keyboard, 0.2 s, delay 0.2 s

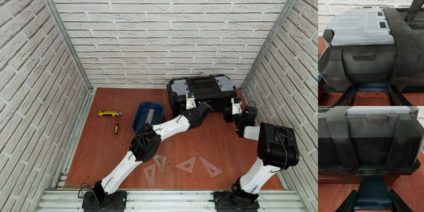R 420 774 584, -12 41 90, 99 1 13, 47. L 164 743 593, -11 43 90, 99 1 12, 48. Camera 878, 0 78 62, 100 0 0

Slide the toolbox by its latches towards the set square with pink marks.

R> x4 L> d1 f2 s8 i5 x4
